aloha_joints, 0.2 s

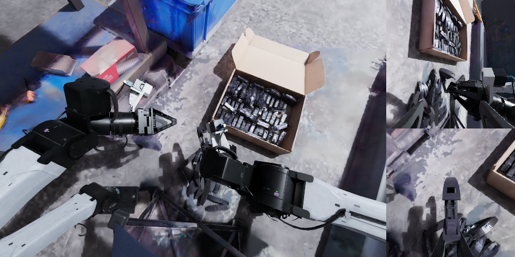R joints 70 69 48 -35 21 51, 162 -47 143, 52 36 -77, 27 -93 -25, 15. L joints -25 65 48 -25 46 -40, 224 71 219, 17 -87 -47, -21 -50 84, 71. Camera 87 -1 610, 29 -1 -96, -1 -100 0
[-0.437, 1.140, 0.846, -0.440, 0.796, -0.705, 0.75, 1.216, 1.198, 0.832, -0.616, 0.373, 0.895, 0.16]

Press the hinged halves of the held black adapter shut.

[-0.450, 1.172, 0.821, -0.348, 0.847, -0.742, 0.74, 1.203, 1.178, 0.858, -0.529, 0.338, 0.823, 0.00]
